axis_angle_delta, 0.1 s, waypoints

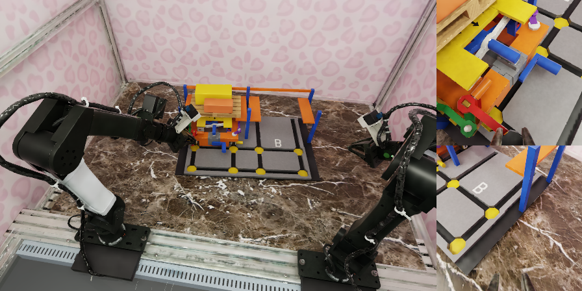R 329 -363 140, 56 59 -58, 72 -69 0, 19. L 327 148 95, 49 -58 -65, -76 -65 0, 17. Camera -278 -32 746, 67 10 -74, 15 -99 0

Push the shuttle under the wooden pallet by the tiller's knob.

right position: 0.0 0.0 0.0; rotation: -0.53 -0.84 0.08 0.4; gripper: 2.0
left position: 1.0 0.0 -0.1; rotation: -0.41 -0.71 -0.57 1.2; gripper: 1.2
